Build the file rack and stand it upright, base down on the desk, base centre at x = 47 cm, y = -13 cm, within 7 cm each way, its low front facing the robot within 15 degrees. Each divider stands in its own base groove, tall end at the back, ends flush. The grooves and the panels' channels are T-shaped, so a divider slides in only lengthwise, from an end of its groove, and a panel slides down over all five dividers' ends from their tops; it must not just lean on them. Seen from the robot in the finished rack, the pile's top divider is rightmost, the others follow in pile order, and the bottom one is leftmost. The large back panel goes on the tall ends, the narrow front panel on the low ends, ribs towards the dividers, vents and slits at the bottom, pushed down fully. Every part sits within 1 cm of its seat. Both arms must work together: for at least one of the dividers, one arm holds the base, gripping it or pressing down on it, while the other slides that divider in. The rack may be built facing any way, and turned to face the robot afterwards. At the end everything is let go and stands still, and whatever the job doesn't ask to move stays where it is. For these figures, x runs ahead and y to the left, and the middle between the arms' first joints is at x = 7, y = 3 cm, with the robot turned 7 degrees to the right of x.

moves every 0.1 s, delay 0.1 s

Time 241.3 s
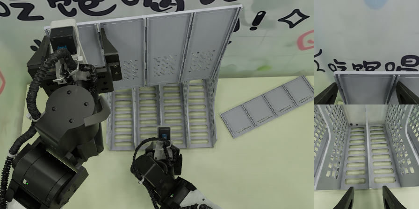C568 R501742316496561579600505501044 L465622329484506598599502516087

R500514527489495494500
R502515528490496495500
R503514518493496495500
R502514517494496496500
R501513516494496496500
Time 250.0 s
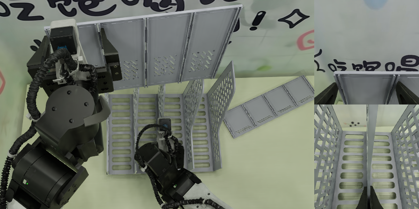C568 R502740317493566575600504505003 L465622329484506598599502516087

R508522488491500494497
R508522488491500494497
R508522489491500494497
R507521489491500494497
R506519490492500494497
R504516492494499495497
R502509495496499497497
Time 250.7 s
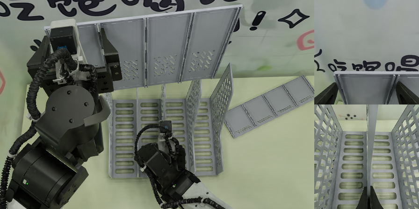C568 R504744315497570571600500504003 L465622329484506598599502516087

R500503497
hold
hold
hold
hold
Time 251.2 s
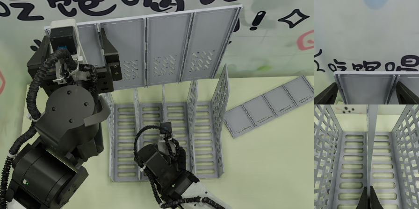C568 R505746314498572570600499504003 L465622329484506598599502516087

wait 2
R499500500500500500514 L503501511500501500490
R499500500500500500513 L507503522500503499490
R500499486501500501540 L509504531500503499490
R502499470502500500530 L511506537500504499490
R504501468502500500516 L509506532501503499490
R511506461502502499500 L509504530501503498490
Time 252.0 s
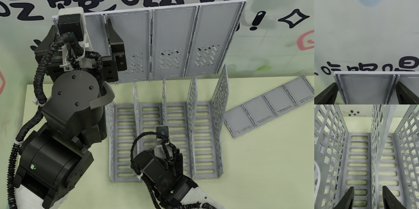C568 R502743311494569572600501507044 L468624335487508599599502513087

R517512458501504497500 L508500530502503497490
R518514462500504495500 L506499527503503497490
R520516461501504495500 L506502530502503498490
R522519460503505494500 L507504532502503498490
R522520464502504494500 L507503530502502498490
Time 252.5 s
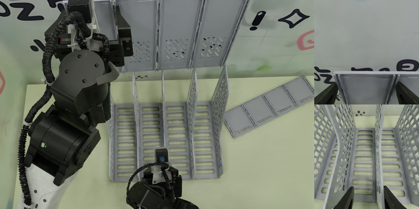C568 R500742297490563577600505509044 L471625344492507599600501508087

R523519466503505494500 L507505529501502498490
R524517471503506494500 L505504525501502498490
R524517470504505494500 L503502522502502498490
R526516478503506492500 L500503518
R528515489502506491500 L500507517
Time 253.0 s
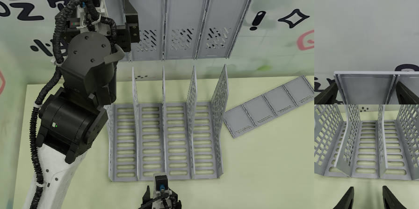C568 R499745284487558581599508510044 L474627351495507600600500505087

R528514496501506489500 L500510516
R527513499500505489500 L500513516
R525514498499503488500 L497513511
R524514498499502488500 L493501503503500497490
R523514498499501487500 L490492497506500496490
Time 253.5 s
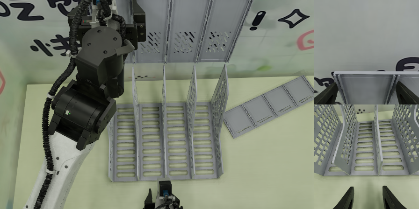C568 R500745282490556582599510506044 L477637357496511599600502504087

R520512498499501488500 L488485493507499495490
R515508499499501491500 L488484492508499495490
R509504499499500495500 L489483494507499495490
R506502500 L490485496506499496490
R503501500 L490485498505499497490
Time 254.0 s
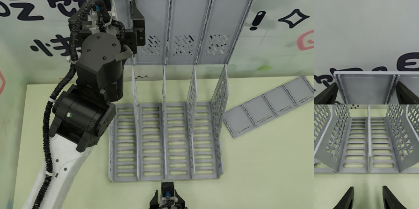C568 R506748282496557582600500505044 L476638357497510599600501503087

L490487498504499497490
R498498500 L490489497503498497490
R498498500 L490489497503498497490
R498498500 L491489497503498497490
R499498500 L493490497503499498490
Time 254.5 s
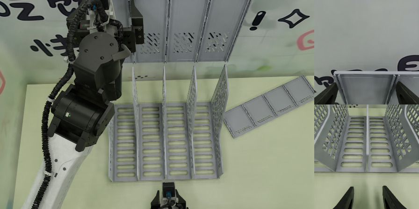C568 R506749282497558582600499505044 L475637357496508600600500504087

R498498500 L496492497502499498490
L499496498
L500500500
hold
L502501501
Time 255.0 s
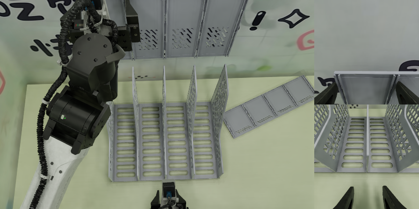C568 R506748282496558582600500505044 L474635356496506600600498504087

L502501501
L502501501
L501501501
L502501501
L502501501
L502503501
L502505502
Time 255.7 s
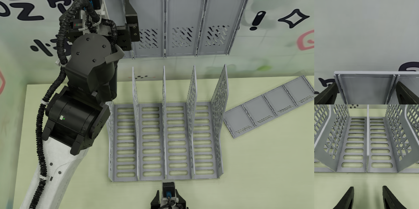C568 R506748282496558582600499505044 L474633355496505600600497504087

L501507503
L501507503
L501507503
L502506502
L502506502
L501506502
L501509501
L501512500498501502490
L501514498498501502490
L499507495
L498495491503501499490
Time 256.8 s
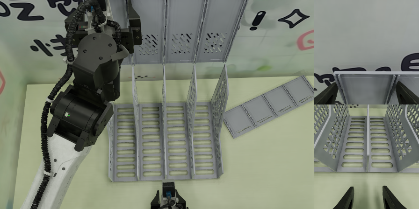C568 R506749282496558582600500505044 L475641358495511599600501505087

L496485488506501498490
L495480486507501497490
L494478487508501497490
L495477487508501497490
L496478489507501497490
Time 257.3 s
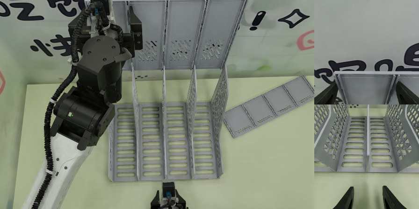C568 R506749282496558582600500505044 L475645358495513599600502504087

L497479489507501498490
L496479490506501498490
L496479490506501498490
L496480490506501498490
L497484493505501499490
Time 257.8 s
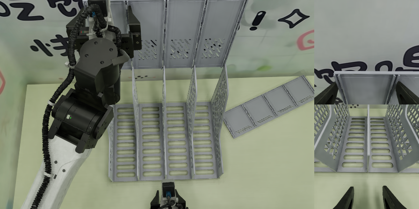C568 R506748282496558582600500505044 L474642356495510599600500505087

L499492497
L502501501
L503508504
L503509504497500502490
L502508504
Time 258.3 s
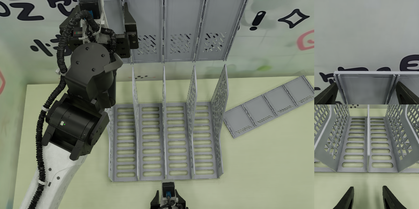C568 R506748282496558582600500505044 L473637354496505600600498504087

L502506503
L501506503
L501506503
L501506503
L501506503
L501505503
L501504503
hold
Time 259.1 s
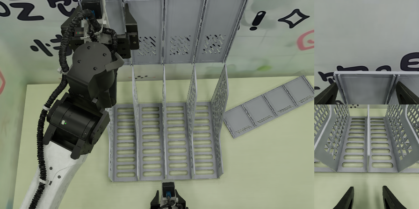C568 R506748282496558582600500505044 L473639355496507600600499504087

hold
L499496498
L500496498
L500497499
L500497499
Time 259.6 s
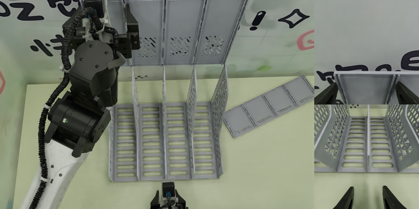C568 R506748282496558582600500505044 L473640355496508600600500504087

L500497498
L501496497
L501496497502500499490
L501495496
L502495496
L502494495
L502494495
L501494496
L500494496
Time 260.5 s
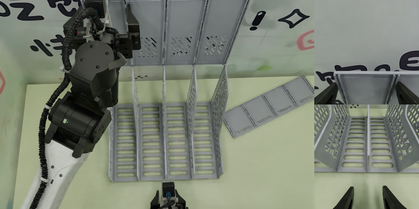C568 R506748282496558582600500505044 L474639355497507600600500503087

L500494496
L500494496
L499494496
L498495497
L497495497
L497495497
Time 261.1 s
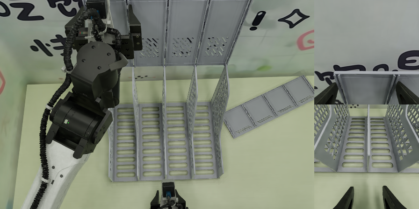C568 R506748282496558582600500505044 L475639354497507600600500503087

L497495497
L497495498
L498495498
L498496498
L499496498
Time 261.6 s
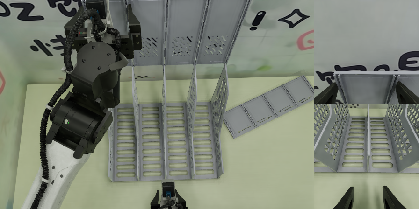C568 R506748282496558582600500505044 L474639354496507600600500504087

L499497498
hold
hold
L501502501
L501503501
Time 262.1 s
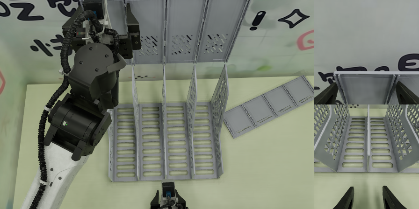C568 R506748282496558582600500505044 L474637354496505600600499504087

L501503501
L501503501
L501502501
L501502501
L501502501
L501502501
L501502500
L501502500
L501502500
L502502499500500501490
L502502500
L501502500
L500500499
hold
L499498499
L499498499
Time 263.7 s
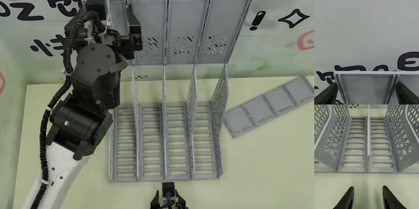C568 R506748282496558582600500505044 L475639354496506600600499504087

L499497499
L499498499
hold
hold
hold
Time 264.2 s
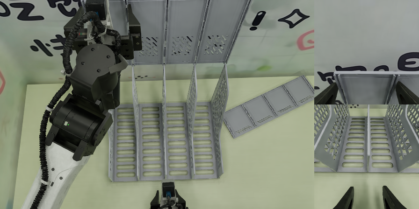C568 R506748282496558582600500505044 L475638354496505600600500504087

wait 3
L500501499
L500501498
L500501497
L500500497
L499500497
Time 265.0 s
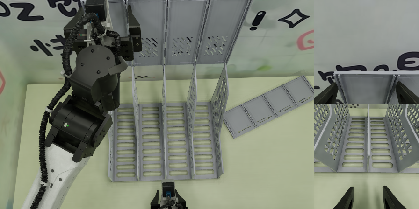C568 R506748282496558582600500505044 L475638353496506600600500504087

L499500497
L499500498
L500500498
hold
L501502498
